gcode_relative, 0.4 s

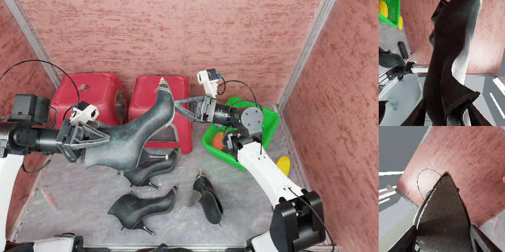R 287 -40 476, 1 96 28, 63 21 -75, 65. L 177 125 452, 2 -99 -12, -8 -12 99, 49. Camera -121 -69 891, 63 -1 -78, 0 -100 1

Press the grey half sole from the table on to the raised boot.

T1 G91 G1 X-2.7 Y-2.8 Z-0.1 A0.2 B-0.3 C0.5 S81.7
T2 G91 G1 X-0.9 Y0.4 Z0.4 A0.0 B-0.1 C0.0 S5.6
